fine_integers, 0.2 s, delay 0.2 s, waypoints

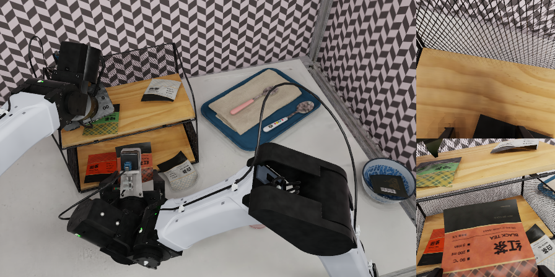R 331 35 132, 95 -15 -26, -18 -98 -8, 72. L 499 102 183, 70 -1 -72, 15 -98 16, 48. Camera -117 4 745, 63 -17 -76, -26 -96 0
33059,3473,13199,24413,-2878,18791,7175,49918,10201,18324,28134,3002,11415,4841

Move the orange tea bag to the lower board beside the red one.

33074,5672,9643,23946,-2709,18804,6832,49385,10423,17317,28464,2931,10850,4824
